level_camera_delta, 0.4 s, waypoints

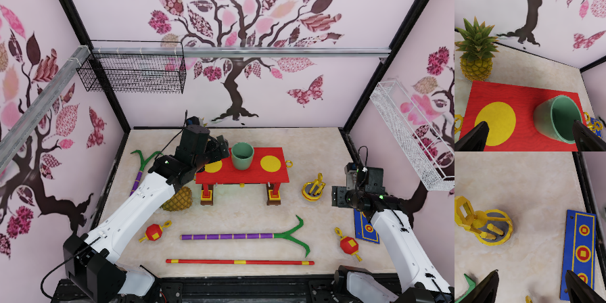R 419 732 401, 14 81 57, 99 -10 -11, 72. L -43 582 496, 31 53 79, 88 -46 -3, 91. Camera 880, 0 77 63, 100 0 0

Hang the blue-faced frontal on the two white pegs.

R532536479465510507515 L458524547506521486501
